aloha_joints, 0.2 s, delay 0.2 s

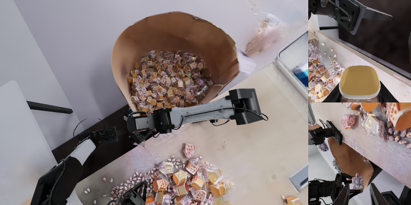R joints 23 105 89 -88 -45 -13, 223 -88 188, -43 59 -68, 30 -62 -72, 33. L joints -93 91 58 -24 -18 63, 31 -83 121, 28 -55 -79, -40 68 -61, 54. Camera -6 12 816, -15 3 -99, 21 98 0
[-1.625, 1.580, 1.014, -0.418, -0.316, 1.092, 0.57, 0.396, 1.831, 1.549, -1.542, -0.786, -0.222, 0.35]

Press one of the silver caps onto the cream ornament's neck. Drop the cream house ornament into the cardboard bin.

[-2.011, 1.490, 0.953, -0.711, -0.332, 0.644, 0.14, 0.378, 1.875, 1.590, -1.520, -0.748, -0.249, 0.36]
